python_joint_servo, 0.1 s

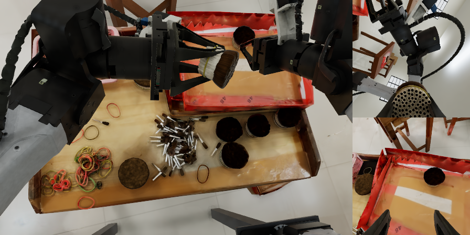R joints -1 87 67 -25 -15 -2, 423 -233 194, 67 25 -70, 19 -97 -17, 61. L joints -30 99 79 10 66 -106, 315 -88 343, -11 -99 -7, 41 -10 91, 39. Camera 151 4 655, 27 -9 -96, -13 -99 6
right.servo_j([-0.018, 1.527, 1.165, -0.445, -0.265, -0.036])
right.gripper.move(0.061)
left.servo_j([-0.524, 1.722, 1.374, 0.182, 1.151, -1.846])
left.gripper.move(0.039)

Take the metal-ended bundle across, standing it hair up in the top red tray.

right.servo_j([-0.033, 1.302, 0.959, -0.211, -0.444, 0.055])
right.gripper.move(0.067)
left.servo_j([-0.524, 1.722, 1.374, 0.182, 1.150, -1.846])
left.gripper.move(0.000)
